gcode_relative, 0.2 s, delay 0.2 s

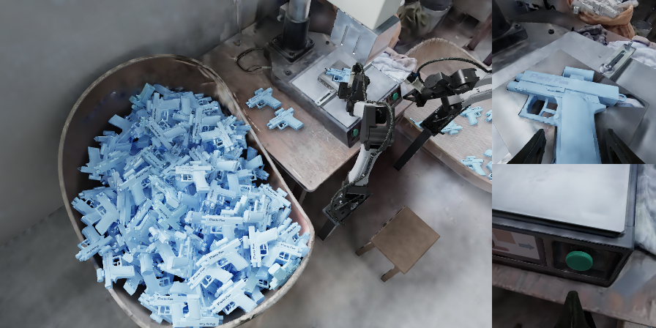R 164 -225 78, 63 17 -75, 26 -97 0, 0. L 360 -40 129, 62 -63 -47, -71 -71 1, 62. Camera -111 961 1319, 35 -30 -89, -65 -76 0

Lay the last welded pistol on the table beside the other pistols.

G4 P0
